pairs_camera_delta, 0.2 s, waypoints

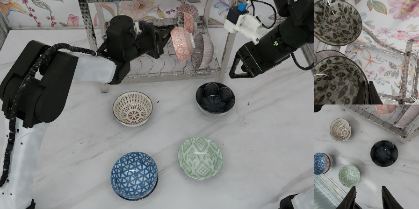R 185 -76 617, -39 34 86, 77 -38 50, 40. L 41 -224 817, 77 -49 41, -13 -75 -65, 8. Camera 708, 0 -58 -81

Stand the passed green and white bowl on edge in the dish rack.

R: position x=+0 y=+0 z=+0 rotation rx=-0.1 ry=+0.0 rz=+0.0 grip=+1 | L: position x=+2 y=+5 z=+5 rotation rx=+0.9 ry=+0.0 rz=+0.1 grip=-8
